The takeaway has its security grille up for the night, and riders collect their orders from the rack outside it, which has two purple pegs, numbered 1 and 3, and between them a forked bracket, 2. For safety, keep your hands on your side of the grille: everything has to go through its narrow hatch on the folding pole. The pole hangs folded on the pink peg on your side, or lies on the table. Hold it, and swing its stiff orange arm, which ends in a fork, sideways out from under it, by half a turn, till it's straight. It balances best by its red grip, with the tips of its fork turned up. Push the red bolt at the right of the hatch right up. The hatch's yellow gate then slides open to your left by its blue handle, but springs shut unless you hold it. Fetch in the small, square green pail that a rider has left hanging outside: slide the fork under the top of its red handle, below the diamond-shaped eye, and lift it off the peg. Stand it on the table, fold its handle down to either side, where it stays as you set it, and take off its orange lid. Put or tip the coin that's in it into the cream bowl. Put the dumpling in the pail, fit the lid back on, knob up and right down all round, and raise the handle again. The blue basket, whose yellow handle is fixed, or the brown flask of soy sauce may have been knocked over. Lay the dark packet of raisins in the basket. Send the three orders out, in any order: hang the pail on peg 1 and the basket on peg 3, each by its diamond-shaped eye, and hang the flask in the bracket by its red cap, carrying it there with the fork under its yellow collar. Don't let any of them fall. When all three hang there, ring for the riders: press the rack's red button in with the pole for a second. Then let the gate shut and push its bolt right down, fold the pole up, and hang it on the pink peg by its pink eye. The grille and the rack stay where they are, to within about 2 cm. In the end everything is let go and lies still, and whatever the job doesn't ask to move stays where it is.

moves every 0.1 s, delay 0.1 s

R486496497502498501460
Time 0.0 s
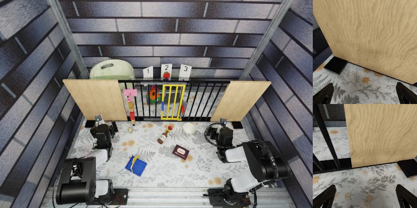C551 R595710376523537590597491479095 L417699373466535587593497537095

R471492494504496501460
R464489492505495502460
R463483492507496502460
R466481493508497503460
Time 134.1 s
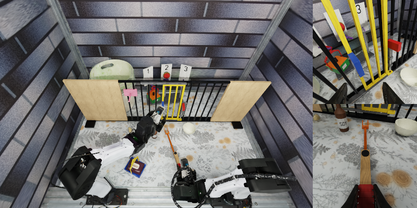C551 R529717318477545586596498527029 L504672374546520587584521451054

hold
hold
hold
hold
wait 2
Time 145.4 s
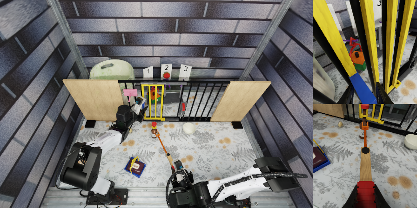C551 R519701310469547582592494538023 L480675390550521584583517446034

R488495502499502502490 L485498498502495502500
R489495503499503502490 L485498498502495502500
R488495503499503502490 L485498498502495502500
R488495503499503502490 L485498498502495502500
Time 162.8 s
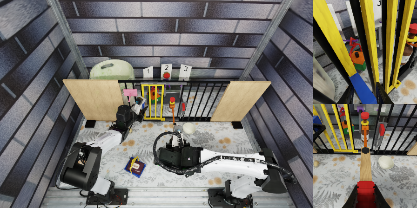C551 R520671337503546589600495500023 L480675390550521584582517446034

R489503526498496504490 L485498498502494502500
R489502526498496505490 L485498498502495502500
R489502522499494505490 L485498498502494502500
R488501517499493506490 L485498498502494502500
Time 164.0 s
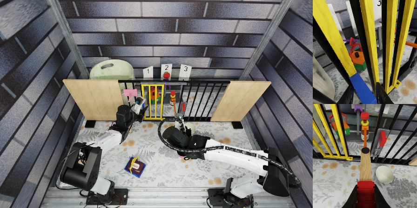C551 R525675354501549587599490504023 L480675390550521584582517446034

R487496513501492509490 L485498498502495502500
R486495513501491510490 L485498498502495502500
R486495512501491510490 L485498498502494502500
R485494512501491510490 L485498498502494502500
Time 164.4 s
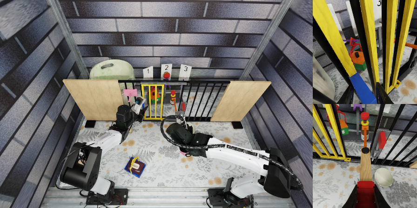C551 R527676358500550587599489507023 L480675390550521584582517446034

R484493510502492510490 L485498498502495502500
R483492510502492510490 L485498498502494502500
R484492510502492510490 L485498498502494502500
R484491509503493511490 L485498498502494502500
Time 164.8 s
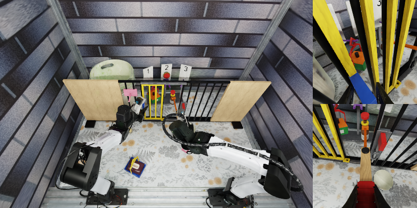C551 R528677361498551586599489509023 L480675390550521584582517446034

R483491507503493511490 L485498498502495502500
R482491505503493511490 L485498498502494502500
R481490504503493511490 L485498498502495502500
R482489504503494511490 L485498498502495502500
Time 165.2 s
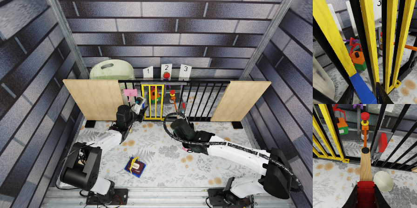C551 R529678362497551586599489511023 L480675390550521584582517446034

R483489504503495511490 L485498498502494502500
R483489503503495511490 L485498498502494502500
R483488503503495511490 L485498498502495502500
R484489503503495510490 L485498498502495502500
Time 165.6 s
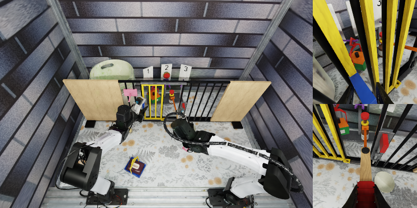C551 R528677363495551586599490512023 L480675390550521584582517446034

R487490503503497508490 L485498498502494502500
R491492503503498506490 L485498498502494502500
R494494503502499504490 L485498498502494502500
R497496502 L485498498502495502500
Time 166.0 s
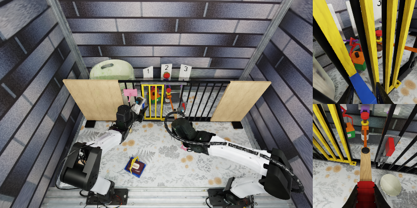C551 R525675363488549586599496515023 L480675390550521584582517446034

R499498501 L485498498502494502500
L485498498502494502500
L485498498502494502500
L485498498502495502500
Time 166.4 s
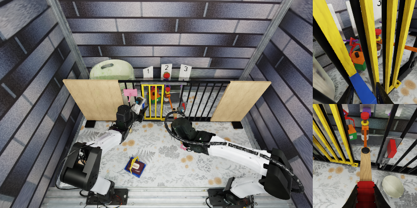C551 R524675363487548586599498516023 L480675390550521584582517446034

L485498498502495502500
L485498498502495502500
L485498498502494502500
L485498498502494502500
L485498498502495502500
L485498498502495502500
L485498498502494502500
L485498498502494502500
L485498498502495502500
L485498498502495502500
L485498498502494502500
L485498498502494502500
L485498498502495502500
L485498498502494502500
L485498498502494502500
L485498498502494502500
L485498498502494502500
L485498498502495502500
L485498498502495502500
L485498498502494502500
L485498498502494502500
L485498498502495502500
L485498498502495502500
L485498498502494502500
L485498498502494502500
L485498498502494502500
R502497499501501501490 L485498498502495502500
R504494499 L485498498502494502500
R504494499 L485498498502494502500
R503496499 L485498498502495502500
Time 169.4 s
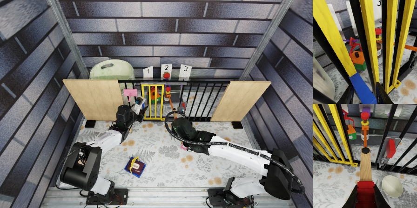C551 R524674363487548587599498516023 L480675390550521584582517446034

R501498503 L485498498502495502500
R499500506 L485498498502494502500
R499500505 L485498498502494502500
R496499507500501501490 L485498498502494502500
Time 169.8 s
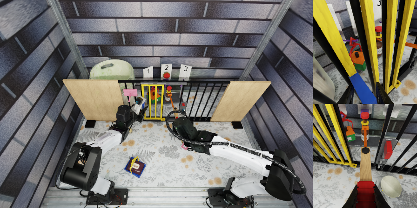C551 R526673364488548587599498514023 L480675390550521584582517446034

R493499508 L485498498502494502500
R492499508 L485498498502494502500
R493501507 L485498498502495502500
R493503504 L485498498502494502500
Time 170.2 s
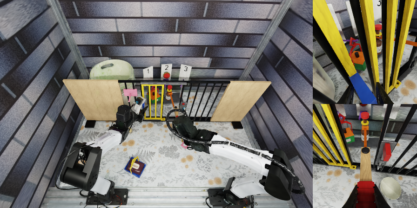C551 R525673365489547587599499513023 L480675390550521584582517446034

R494502504 L485498498502494502500
R494502504 L485498498502494502500
R494502503 L485498498502495502500
R494502503 L485498498502494502500
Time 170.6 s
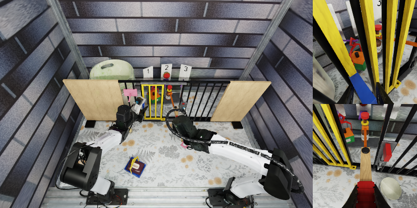C551 R525673365489548587599498513023 L480675390550521584582517446034

R495501502 L485498498502494502500
R496499501 L485498498502495502500
R497498500 L485498498502495502500
R498497500 L485498498502494502500
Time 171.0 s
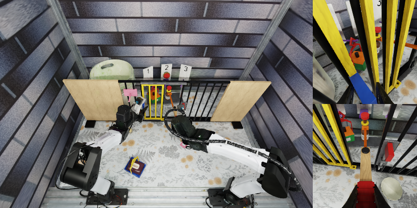C551 R525674366489548587599498513023 L480675390550521584582517446034

R498498500 L485498498502494502500
R498498500 L485498498502494502500
L485498498502494502500
L485498498502494502500
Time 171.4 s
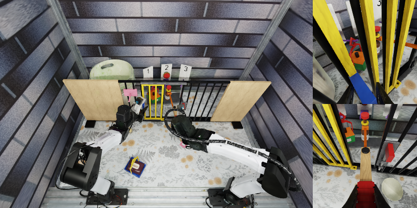C551 R524673366489548587599498514023 L480675390550521584582517446034

L485498498502494502500
L485498498502494502500
L485498498502494502500
L485498498502494502500
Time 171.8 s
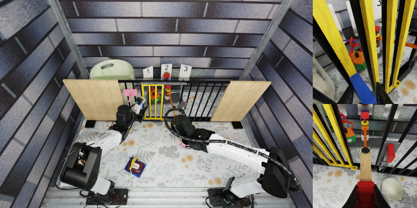C551 R524673366488548587599499514023 L480675390550521584582517446034

L485498498502494502500
L485498498502495502500
L485498498502494502500
L485498498502494502500
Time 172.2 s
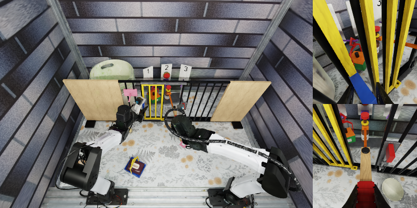C551 R524673366488548587599499514023 L480675390550521584582517446034

L485498498502494502500
L485498498502494502500
L485498498502494502500
L485498498502494502500
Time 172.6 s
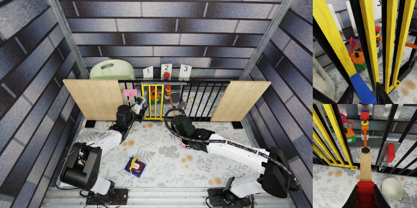C551 R524673366488548587599499514023 L480675390550521584582517446034

L485498498502495502500
L485498498502495502500
L485498498502494502500
L485498498502494502500
L485498498502494502500
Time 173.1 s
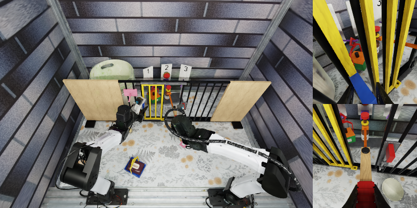C551 R524673366488548587599499514023 L480675390550521584582517446034

L485498498502494502500
L485498498502495502500
L485498498502495502500
L485498498502494502500
L485498498502494502500
